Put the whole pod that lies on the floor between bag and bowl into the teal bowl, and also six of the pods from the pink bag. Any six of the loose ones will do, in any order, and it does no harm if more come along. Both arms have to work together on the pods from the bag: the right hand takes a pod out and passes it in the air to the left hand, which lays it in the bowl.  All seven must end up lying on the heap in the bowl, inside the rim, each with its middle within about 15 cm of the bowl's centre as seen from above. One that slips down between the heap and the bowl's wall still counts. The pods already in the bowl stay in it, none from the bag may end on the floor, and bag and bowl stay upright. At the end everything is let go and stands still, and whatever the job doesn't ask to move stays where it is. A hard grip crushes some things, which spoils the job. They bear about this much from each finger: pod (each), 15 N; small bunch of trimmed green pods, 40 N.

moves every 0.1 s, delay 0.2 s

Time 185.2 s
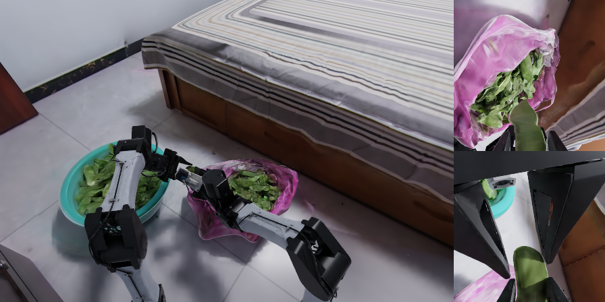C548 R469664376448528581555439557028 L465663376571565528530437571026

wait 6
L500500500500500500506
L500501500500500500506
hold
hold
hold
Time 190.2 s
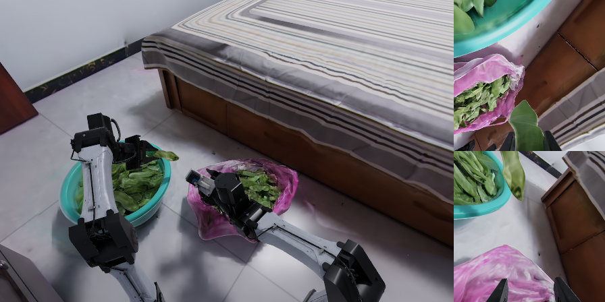C548 R480656365449531580558444559041 L437648381554567550488447584026

R523506497489506500500 L451508511487473497500
R523502497489505501500 L451513510487473496500
R522498497490505502500 L451515509487472496500
R521496498490505502500 L450518510488472496500
R520495497490505502500 L450520510489472497500
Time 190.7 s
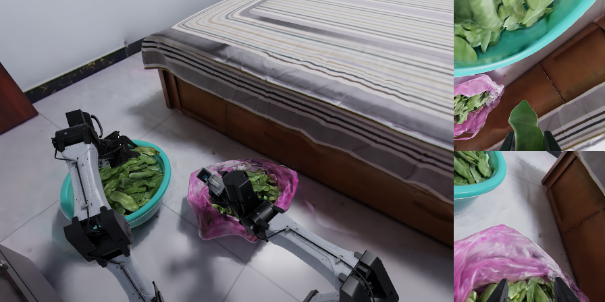C548 R490657364455542579562451561041 L419647385538572558459458581026

R518496497491504502500 L452521509490474497500
R517497497491504502500 L456520510492476498500
R514498497492503502500 L461517511493479499500
R508498498494502501500 L471514510495485499500
R507498499495502501500 L475512509496487500500
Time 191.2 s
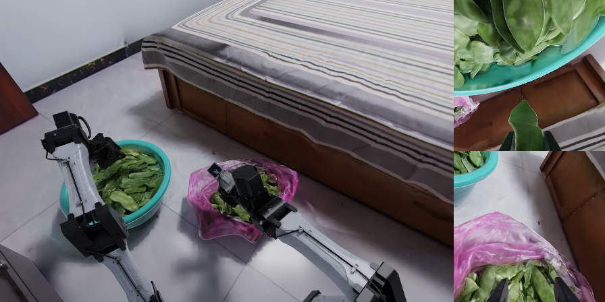C548 R497655362459548578566457562041 L405653386524578558437468570026

R506498499496502501500 L477513507496488499500
R507497500497502502500 L477513507497489499500
R506495500497502502500 L477512507497490500500
R505494501498502502500 L478513507497490500500
R504495501498502502500 L479512508498491500500
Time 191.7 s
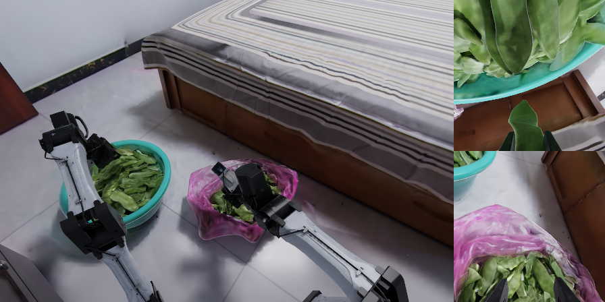C548 R499655361460551576567460562041 L400654387519580557429471564026

R505495501498502502500 L479512507498491500500
R505495501498502502500 L479511507498491500500
R504495502 L482510507498493500500
R502495502 L485509507499494500500
R501495502 L488508506499495500500
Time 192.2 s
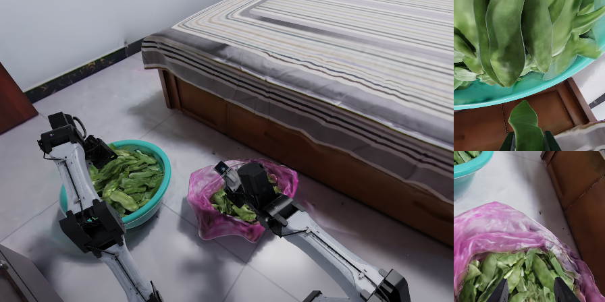C548 R501655361461553576568462562041 L396656388516581557426472561026

R500495502 L489509505498496500500
R500495502 L489509505498496500500
R500495502 L489509505499496500500
R500498502 L492509502498497500500
L494506501
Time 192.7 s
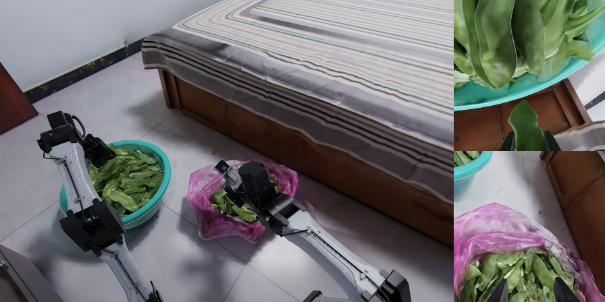C548 R501654361461552576569463562041 L395656389514581557424472559026

R500502501 L497505501
R500503500 L499504502
R500502501
R500502500
R500502500
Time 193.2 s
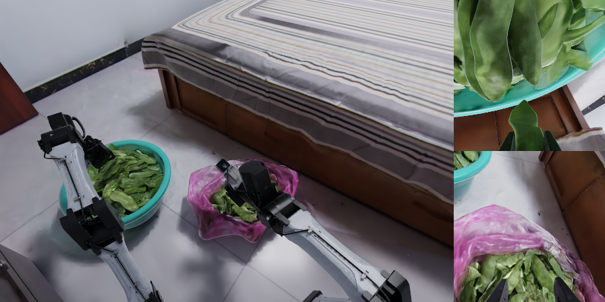C548 R501653361461552576570463561041 L393658389513582556423472557026

R499502500
R499502500
R499502501
R500502501
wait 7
L499507499
L498514499
L496517498
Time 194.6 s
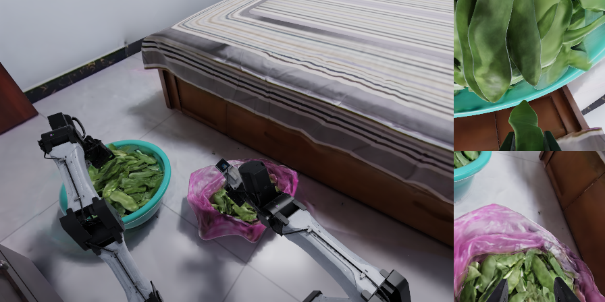C548 R501654361461552576570463562041 L393659390513582556423473557026

L494507499505500502500
L493491500507501504500
L491486499508501504500
L491489498506501504500
L493493496505501502500
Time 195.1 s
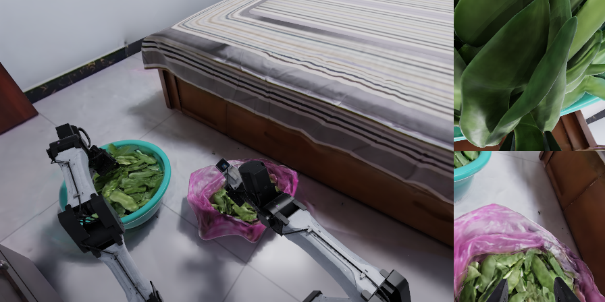C548 R501654361461552576570463562041 L392670389515584553422478558026

L496490496505501502500
L496490496504501502500
L496492495503501502500
L495494494503501502500
L494496493503500502500
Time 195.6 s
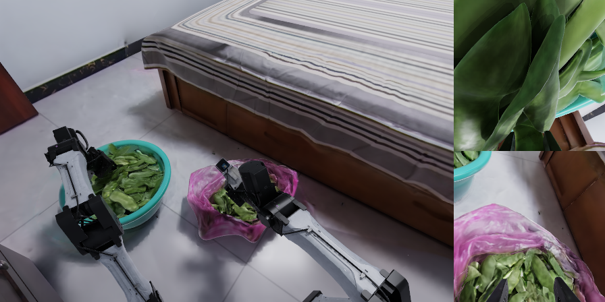C548 R501654361461552576570463562041 L390672389515582555422475558026

L494495493
L496495494
L496494494
L497494494500500501512
L498493494500500501512
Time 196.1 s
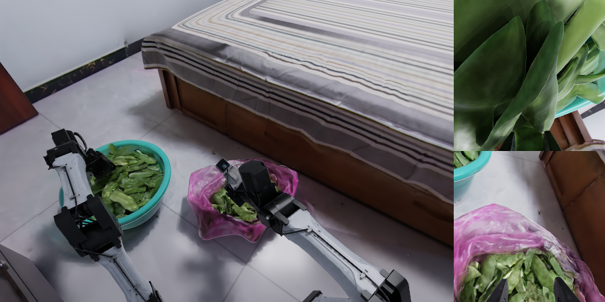C548 R501654361461552576570463562041 L389673389514581557422474557026

L498494493500500501508
L500495493
L501495494
L501495496
L501495499
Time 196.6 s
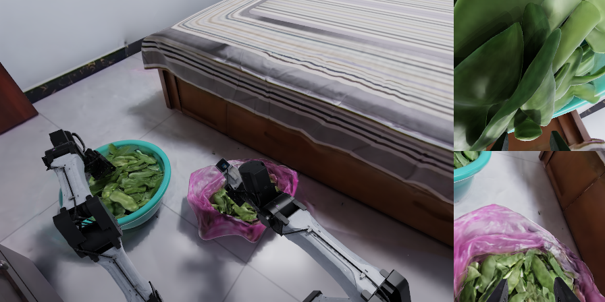C548 R501653361461552576570463562041 L388672388514581557423473557037

L500496501
L500497502
L499498502
L499499503
L500499503
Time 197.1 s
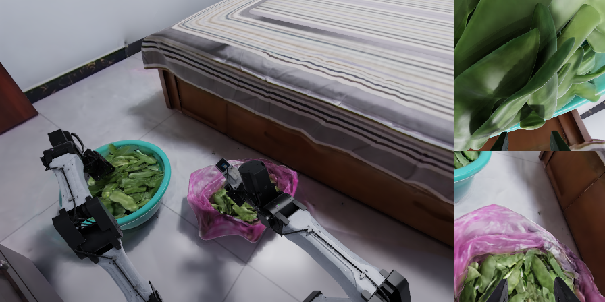C548 R501653361461552576570463562041 L388671387514581556423473557037

L499499503
L499500502
L500499502
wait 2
L500493498
L499485495
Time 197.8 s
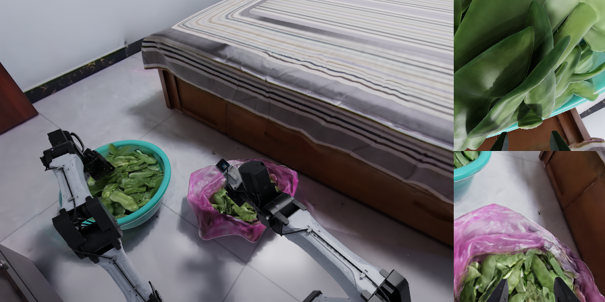C548 R501654361461552576570463562041 L388671387513581557423472557037

L501478493
L502474492
L507476489
L512477486497500498500
L517476486497500498500
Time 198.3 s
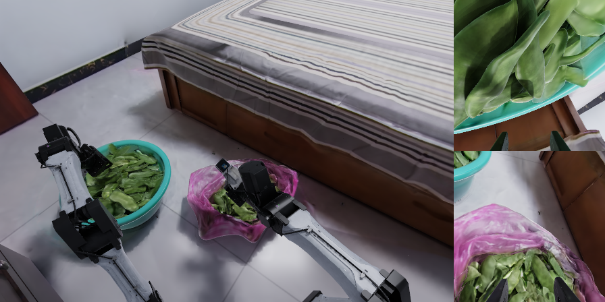C548 R501654361461552576570463562041 L388662387512580559423470556037

L522474486497500498500
L525471486498500498500
L528469486
L522479489498500498500
L514490491497499498500
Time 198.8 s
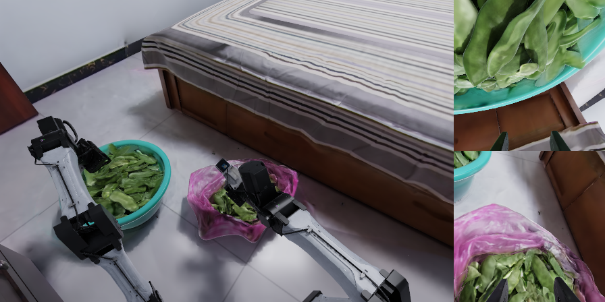C548 R501654361461552576570463562041 L394652383512580559424470557037

L507500494497499497500
L503503496497498497500
L503502498498499498500
L502502498
L502501498
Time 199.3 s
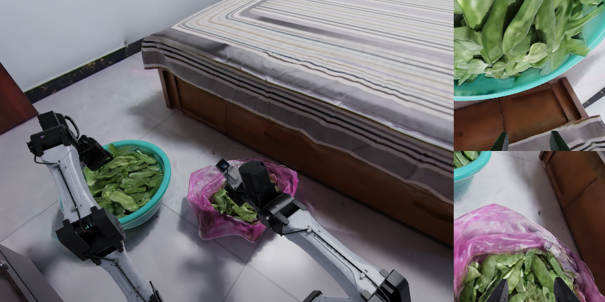C548 R501654361461552576570463562041 L396649381512580558423471557037

hold
hold
hold
hold
hold
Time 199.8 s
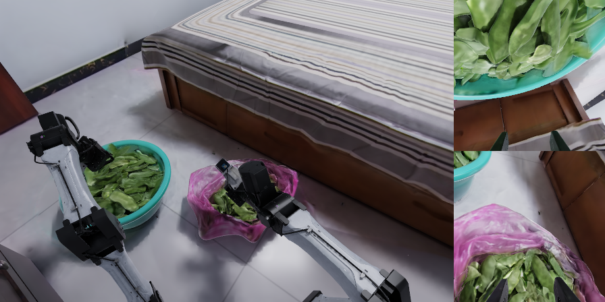C548 R501654361461552576570463562041 L397649380513581557423472557037

hold
hold
hold
hold
hold
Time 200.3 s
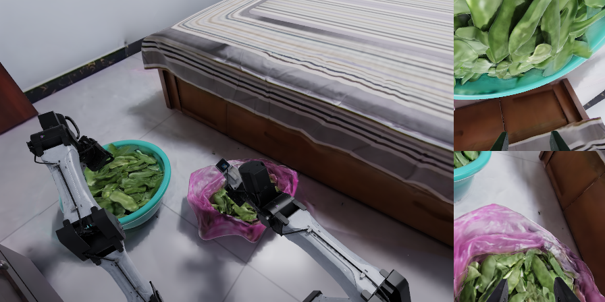C548 R501654361461552576570463562041 L397649380513581557423472557037

hold
hold
hold
hold
hold
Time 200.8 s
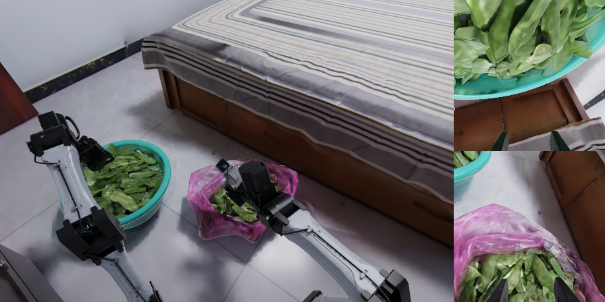C548 R501654361461552576570463562041 L397649380513581557423472557037

hold
hold
hold
hold
hold
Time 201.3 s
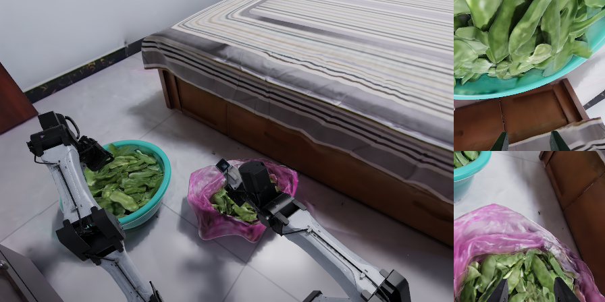C548 R501654361461552576570463562041 L397649380513581557423472557037

done
